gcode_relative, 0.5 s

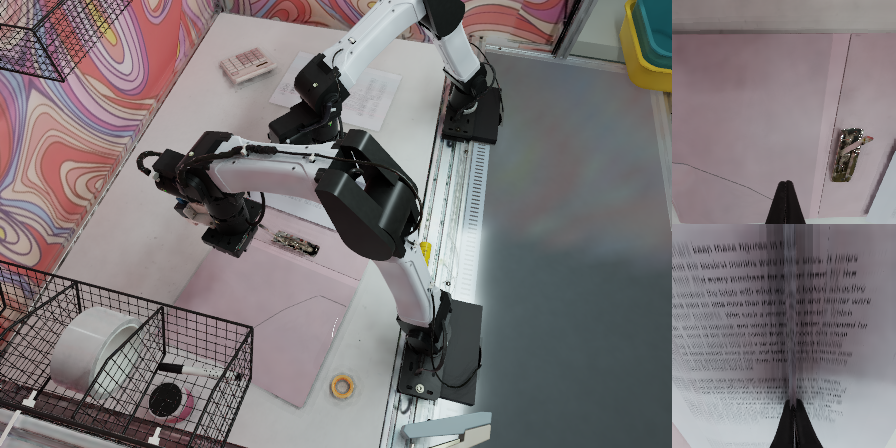R 265 -5 41, -4 -6 -100, -15 -99 6, 2. L 361 238 96, -2 0 -100, -18 -98 0, 0. Camera 101 560 810, 13 -49 -86, -97 -25 0

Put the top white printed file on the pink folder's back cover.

T1 G91 G1 X6.4 Y34.7 Z-3.9 A0.1 B-0.4 C-0.1 S0.0
